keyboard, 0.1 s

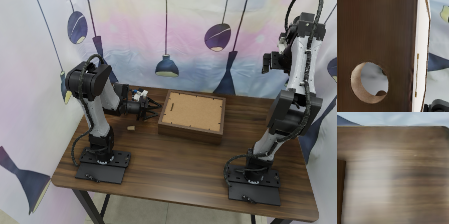R 403 557 717, 5 89 44, 99 1 -13, 93. L -46 794 745, 95 29 14, 30 -95 -2, 53. Camera 860, 0 73 68, 100 0 0

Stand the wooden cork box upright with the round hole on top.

L> d6 f1 w1 x1
